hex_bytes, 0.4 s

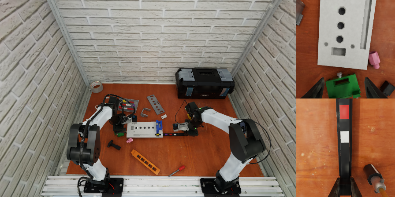R 248 859 402, -19 98 -2, -1 2 100, 16. L -141 824 427, 32 94 7, 11 4 -99, 64. Camera 895, 1 78 62, 100 -1 0

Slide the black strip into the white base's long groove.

800800800800800800DBD76E7BC8377BC7E2852509
